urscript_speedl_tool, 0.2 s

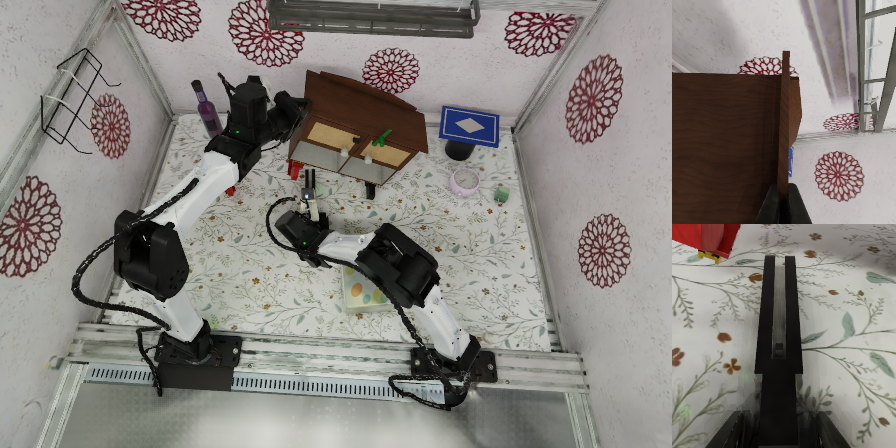R -60 921 509, -2 56 83, 100 -1 3, 44. L -61 624 633, 59 26 76, 40 -92 -1, 6. Camera 935, 1 89 46, 100 -1 0

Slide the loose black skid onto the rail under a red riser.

speedl(in_tool([0.001, 0.000, -0.003, 0.00, 0.00, 0.00]), a=5) # right
rq_move(135) # right
speedl(in_tool([0.000, 0.000, 0.000, 0.00, 0.00, 0.00]), a=5) # left
rq_move(255) # left
